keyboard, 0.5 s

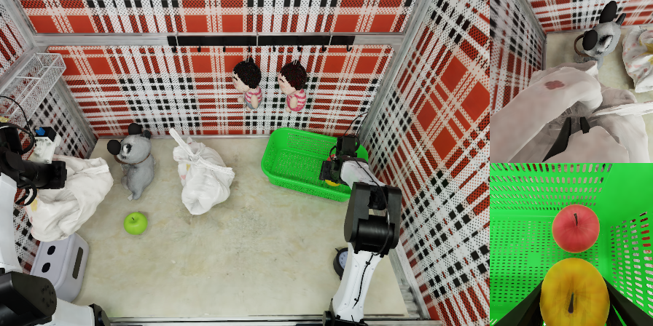R 331 827 630, 14 84 52, 96 1 -28, 63. L -477 599 450, -1 83 56, 100 0 2, 15. Camera 889, 0 77 64, 100 0 0

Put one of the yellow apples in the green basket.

R> d1 f8 w1 z29 L> x15
